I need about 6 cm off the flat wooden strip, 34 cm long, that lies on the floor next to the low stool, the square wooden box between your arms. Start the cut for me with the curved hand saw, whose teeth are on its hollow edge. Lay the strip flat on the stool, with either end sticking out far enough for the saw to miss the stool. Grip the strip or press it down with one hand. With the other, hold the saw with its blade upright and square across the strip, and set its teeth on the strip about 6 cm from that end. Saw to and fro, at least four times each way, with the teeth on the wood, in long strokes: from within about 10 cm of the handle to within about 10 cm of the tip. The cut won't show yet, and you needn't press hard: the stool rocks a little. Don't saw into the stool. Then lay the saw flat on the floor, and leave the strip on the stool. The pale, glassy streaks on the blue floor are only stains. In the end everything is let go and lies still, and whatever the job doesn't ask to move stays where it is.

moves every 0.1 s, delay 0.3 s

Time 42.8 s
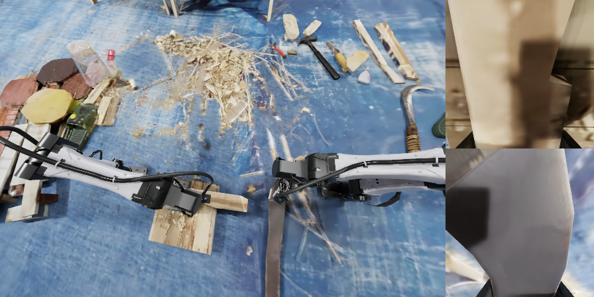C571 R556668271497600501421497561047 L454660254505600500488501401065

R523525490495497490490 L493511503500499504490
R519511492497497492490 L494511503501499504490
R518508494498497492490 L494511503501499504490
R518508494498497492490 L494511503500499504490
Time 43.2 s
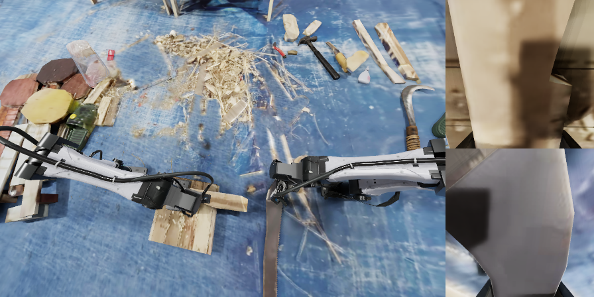C571 R556675270496600500421497561047 L454660254505600500488501401065

R517508494498497493490 L494511503500499504490
R517508494498497493490 L494511503500499504490
R518508494498497492490 L494511503500499504490
R518508494498497492490 L494511503500499504490
R517508495498497493490 L493511502500500504490
R517508495498497493490 L493511502501500504490
R518508495498497492490 L494511502501499504490
R518508495498497492490 L494511503500499504490
R517508495498497493490 L494511504500499504490
R517508495498497493490 L494511503501499504490
R518508495498497493490 L494511503501499504490
R518508495498497492490 L494511503500499504490
R518509495498497492490 L494511504500499504490
R518509495498497492490 L494511503501499504490
R518509495498497492490 L494511503501499504490
R518509495498497492490 L494511503500499504490
R518509495498497492490 L494511503500499504490
R518509495498497492490 L494511503501499504490
R515508495498497494490 L494511503501499504490
R512508496498497495490 L494511503500499504490
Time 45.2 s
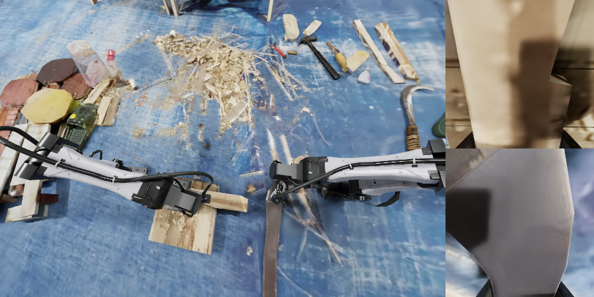C571 R556675270496600500421497561047 L454660254505600500488500401065

R511508496498497495490 L494511504500499504490
R510507497498497496490 L494511503500499504490
R510507497498497496490 L494511503501499504490
R510507497498497496490 L494511502500500504490
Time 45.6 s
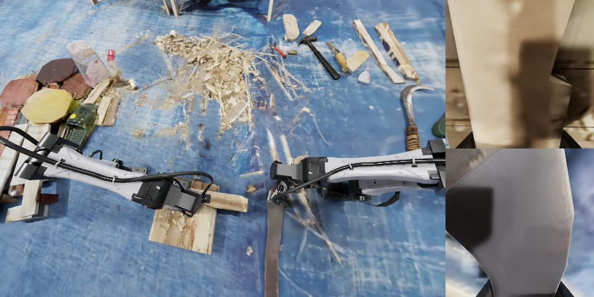C571 R557676269498600499421499561047 L454660254505600500488500401065

R510507497498498496490 L494511503500499504490
R508507498498498496540 L496505504500500502528
R507508500498499497540 L499498504499500501528
R506506500498499497536 L499496504499500501523
R507504499498499497507 L502493504
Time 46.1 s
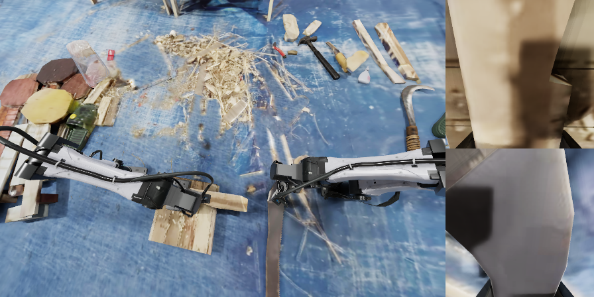C571 R557676269498600499420499560052 L454660254505600500488500401067

R504493499498499498500 L504481504499500498500
R500481500499499500500 L505468503499499496500
R496466500 L509453502499499494500
R493456501499499504500 L510443502498499493500
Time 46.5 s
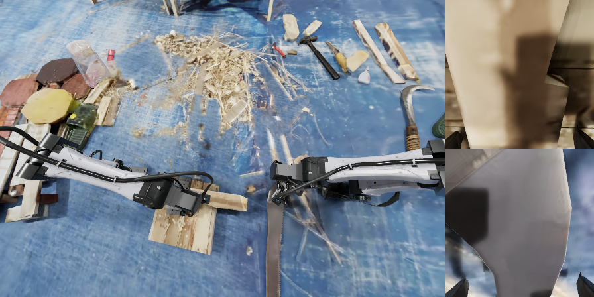C571 R558675269500600499420500560091 L453661254502600499487499401091

R494454501 L511441501499499493500
R495455500500499502500 L510445500499499494500
R495463500 L509453500500499494500
R495470501500500501500 L508459499500500494500
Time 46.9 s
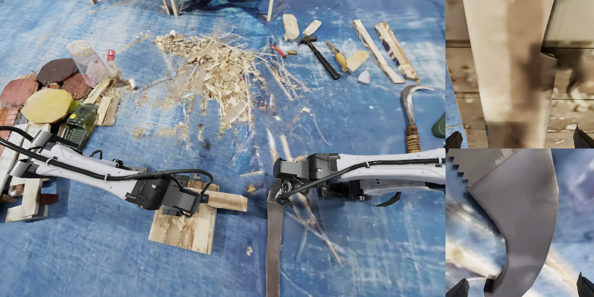C571 R558664269499600499420500560091 L452651254500600500487500401091

R497484501 L507472501500499495500
R498493501 L506482501500499495500
L504489502501499497500
L503490502501499497500
